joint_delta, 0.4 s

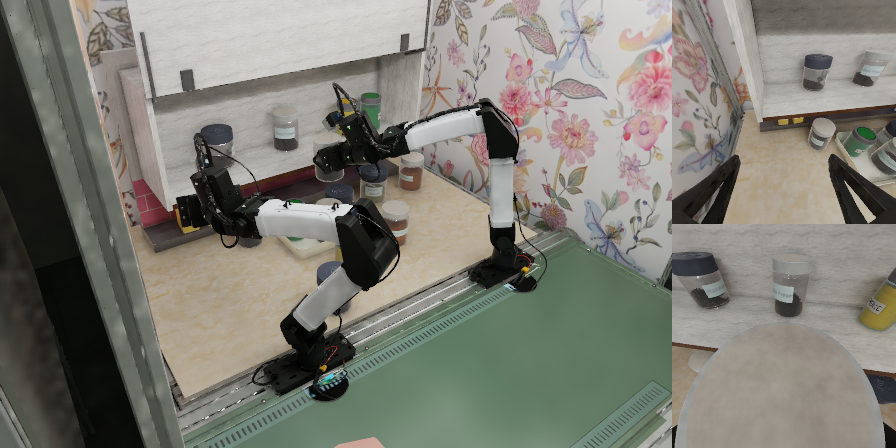R joints 47 100 80 -9 37 16, 417 -11 251, 92 10 -39, 12 -99 4, 79. L joints 29 56 44 -7 35 11, 328 375 278, 96 -13 -26, -14 -99 0, 91. Camera -668 694 866, 69 -47 -54, -56 -83 0

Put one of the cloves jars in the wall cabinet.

R466439489465541526481 L500500500500500500501
